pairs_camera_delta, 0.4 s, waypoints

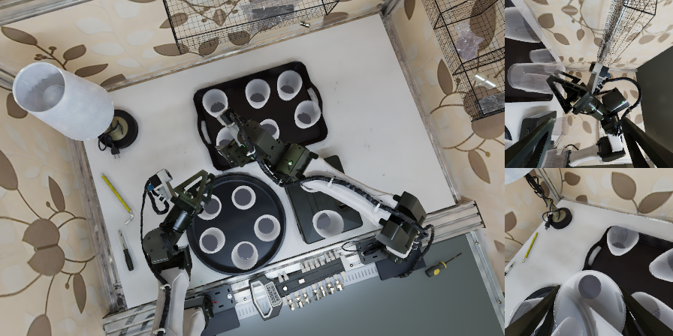R -64 -80 817, -65 -28 71, 64 -70 32, 75. L -114 24 731, 55 -84 5, -5 -9 -99, 94. Camera 974, 0 -11 -99

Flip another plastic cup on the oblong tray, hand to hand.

R: position x=+18 y=+13 z=-57 rotation rx=-21.3 ry=-26.9 rz=+12.7 grip=-40 | L: position x=-1 y=+0 z=+6 rotation rx=-0.5 ry=-0.2 rz=-0.6 grip=+1
